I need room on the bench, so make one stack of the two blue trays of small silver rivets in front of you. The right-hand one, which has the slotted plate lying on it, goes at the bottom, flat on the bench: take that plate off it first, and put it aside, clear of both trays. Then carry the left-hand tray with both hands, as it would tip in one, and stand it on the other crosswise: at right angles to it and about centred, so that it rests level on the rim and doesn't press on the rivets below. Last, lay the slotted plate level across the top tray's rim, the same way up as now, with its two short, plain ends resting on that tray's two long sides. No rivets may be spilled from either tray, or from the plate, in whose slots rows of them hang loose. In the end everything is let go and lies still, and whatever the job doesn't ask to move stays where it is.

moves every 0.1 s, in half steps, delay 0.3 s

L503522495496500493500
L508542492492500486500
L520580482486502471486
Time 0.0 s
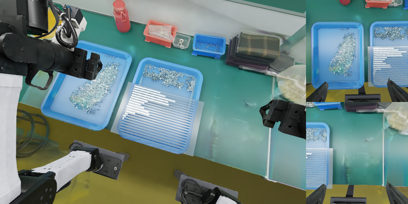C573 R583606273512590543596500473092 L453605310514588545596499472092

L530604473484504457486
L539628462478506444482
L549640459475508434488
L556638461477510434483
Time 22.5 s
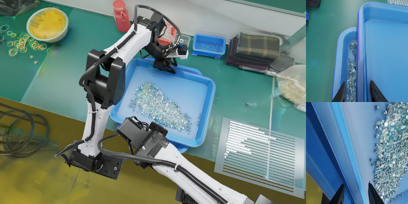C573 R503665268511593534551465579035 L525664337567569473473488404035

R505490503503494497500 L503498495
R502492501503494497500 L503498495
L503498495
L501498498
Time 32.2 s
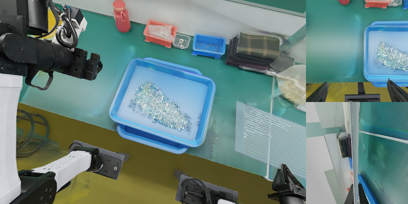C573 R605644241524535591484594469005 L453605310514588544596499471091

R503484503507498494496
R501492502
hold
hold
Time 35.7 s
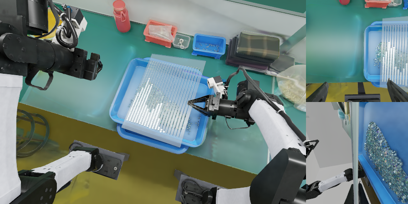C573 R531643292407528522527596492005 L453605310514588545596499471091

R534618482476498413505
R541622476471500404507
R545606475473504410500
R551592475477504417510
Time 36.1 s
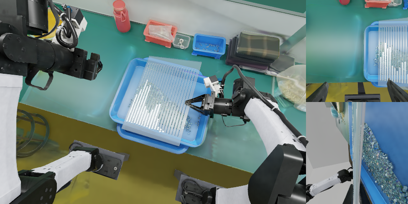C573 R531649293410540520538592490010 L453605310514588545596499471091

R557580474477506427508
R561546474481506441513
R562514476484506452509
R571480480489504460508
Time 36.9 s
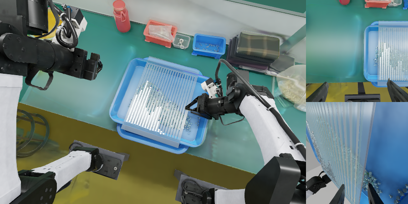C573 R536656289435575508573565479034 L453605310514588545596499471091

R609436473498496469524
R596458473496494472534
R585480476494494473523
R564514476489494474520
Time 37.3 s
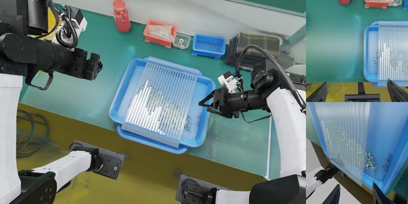C573 R546639287437577509574563477053 L453605310514588545596499471091

R552534479483494478510
R544546479479496479505
R542550480479498479500
R542548478479500479500
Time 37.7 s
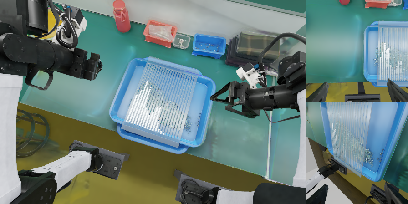C573 R553627287439578513576563482088 L453605310514588545596499471091

R542548478479500479500
R542548478479500479500
R536544480479500479500
R528536480482498482500
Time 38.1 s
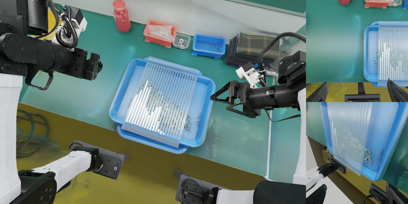C573 R554627287439578512576562483091 L453605310514588545596499471091

R522528481487498485500
R517522485490500488500
R511514488493500491500
R507508494496500495500
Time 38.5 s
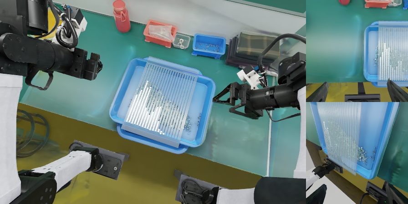C573 R557631286443581508579558480091 L453605310514588545596499471091

R502502499
hold
hold
hold
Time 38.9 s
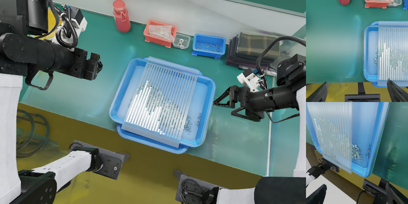C573 R558633284446584505582553478091 L453605310514588545596499471091

hold
hold
hold
hold
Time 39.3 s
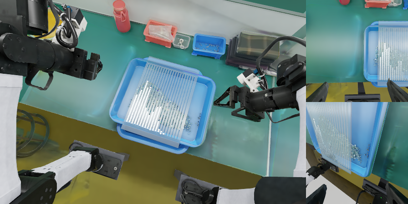C573 R559633284447584505582553478091 L453605310514588545596499471091

hold
hold
hold
hold
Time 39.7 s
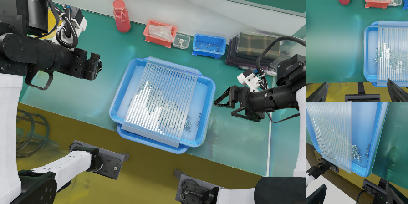C573 R559633284447584505582553478091 L453605310514588545596499471091

hold
hold
hold
hold
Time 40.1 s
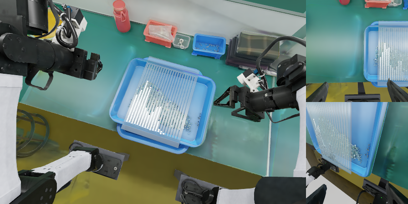C573 R559633284446584505582553478091 L453605310514588545596499471091

done
